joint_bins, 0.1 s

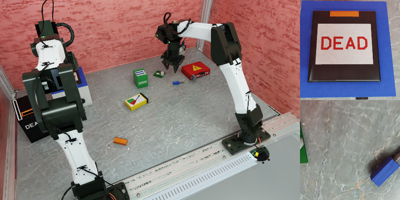R joints 14 129 116 -68 8 72, 466 -211 93, 18 -10 -98, -84 -53 -10, 45. L joints -1 95 89 -41 1 1, 459 289 239, 68 -4 -74, -5 -100 1, 73. Camera -322 261 701, 68 -30 -67, -41 -91 -1

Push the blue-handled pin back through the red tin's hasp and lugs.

128 128 127 128 128 128 123 128 128 127 129 128 127 201
